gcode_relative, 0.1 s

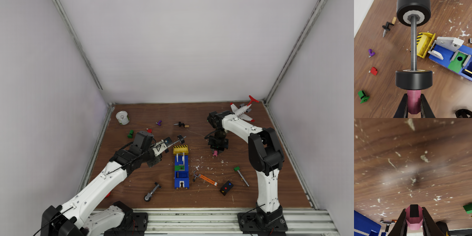R 323 -143 45, -21 6 -98, -26 -97 -1, 22. L 268 153 167, 54 -34 -77, -80 -50 -34, 17. Camera -110 37 879, 64 3 -77, 1 -100 -4

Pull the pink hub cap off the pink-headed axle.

T1 G91 G1 X0.0 Y0.0 Z0.0 A0.0 B0.0 C0.0 S0.0
T2 G91 G1 X0.0 Y0.0 Z0.0 A0.0 B0.0 C0.0 S0.0
